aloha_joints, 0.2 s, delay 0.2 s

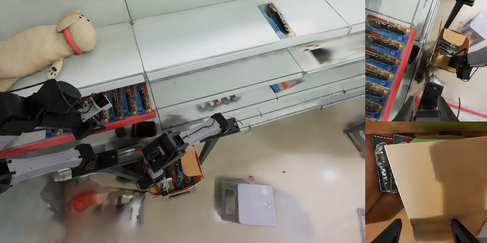R joints 108 154 76 -14 5 -73, -100 38 -229, 9 -2 -100, -1 100 -2, 65. L joints -69 49 75 -90 1 1, 55 162 271, 15 -40 -90, -94 -34 0, 30. Camera -233 -52 816, 37 -10 -92, -27 -96 0
[-1.201, 0.854, 1.314, -1.574, 0.020, 0.026, 0.33, 1.891, 2.694, 1.328, -0.240, 0.088, -1.267, 0.71]

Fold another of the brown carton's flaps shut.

[-1.201, 0.854, 1.314, -1.574, 0.020, 0.026, 0.33, 1.799, 2.444, 1.112, -0.287, 0.078, -1.375, 0.58]
